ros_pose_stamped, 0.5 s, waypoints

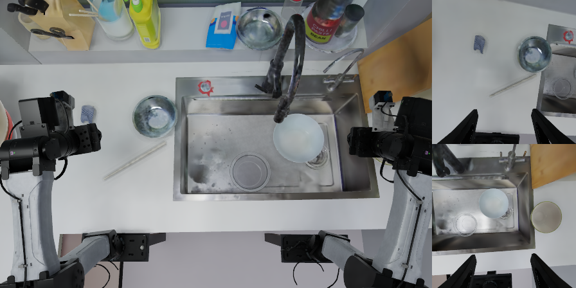R 283 -375 482, 38 -3 -93, -2 -100 2, 71. L 286 337 465, 38 -2 -92, 14 -99 8, 71. Camera 72 0 1239, 25 0 -97, 1 -100 0
right_pose: {position: {x: 0.2829, y: -0.3748, z: 0.4818}, orientation: {x: 0.981, y: -0.007, z: 0.193, w: 0.014}}
right_gripper: {position: 0.0709}
left_pose: {position: {x: 0.2858, y: 0.3367, z: 0.4648}, orientation: {x: 0.978, y: 0.078, z: 0.193, w: 0.025}}
left_gripper: {position: 0.0710}

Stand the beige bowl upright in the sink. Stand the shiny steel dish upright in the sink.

right_pose: {position: {x: 0.3121, y: -0.4639, z: 0.3343}, orientation: {x: 0.991, y: 0.002, z: 0.020, w: 0.131}}
right_gripper: {position: 0.0341}
left_pose: {position: {x: 0.3364, y: 0.2749, z: 0.3097}, orientation: {x: 0.890, y: 0.391, z: 0.169, w: 0.161}}
left_gripper: {position: 0.0343}
